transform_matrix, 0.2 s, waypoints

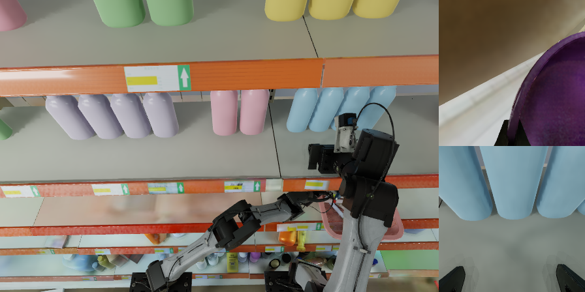R 279 -275 405, 83 1 -56, 0 -100 -2, 92. L 325 -395 244, 47 -74 49, -44 -67 -60, 7. Camera -106 3 984, 57 2 -82, 0 -100 -3
right matrix: 0.565 -0.001 0.825 0.279 -0.016 -1.000 0.010 -0.275 0.825 -0.018 -0.565 0.405; gripper: 0.092
left matrix: -0.768 -0.437 0.468 0.325 -0.067 -0.673 -0.737 -0.395 0.637 -0.597 0.488 0.244; gripper: 0.007

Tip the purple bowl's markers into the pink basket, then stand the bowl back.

right matrix: 0.565 -0.001 0.825 0.279 -0.015 -1.000 0.010 -0.275 0.825 -0.018 -0.565 0.405
left matrix: -0.616 -0.529 0.584 0.331 -0.026 -0.727 -0.686 -0.396 0.788 -0.438 0.434 0.240; gripper: 0.000
